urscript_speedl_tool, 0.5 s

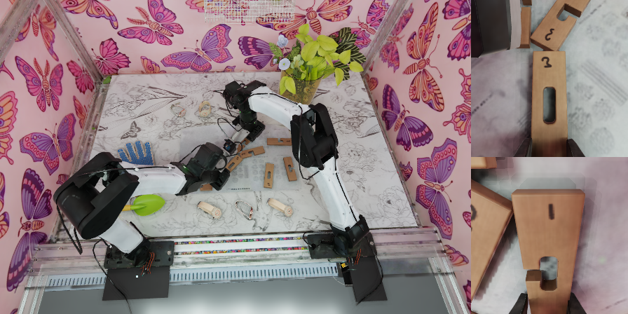R 57 809 535, 8 99 7, -74 1 67, 31. L -33 804 388, 42 78 47, 74 0 -67, 27. Camera 825, 1 88 48, 100 -1 0

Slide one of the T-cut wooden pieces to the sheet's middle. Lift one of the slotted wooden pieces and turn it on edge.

speedl(in_tool([-0.006, -0.003, -0.051, 0.01, 0.01, 0.02]), a=5) # right
rq_move(132) # right
speedl(in_tool([0.000, 0.000, 0.000, 0.00, 0.00, 0.00]), a=5) # left
rq_move(215) # left
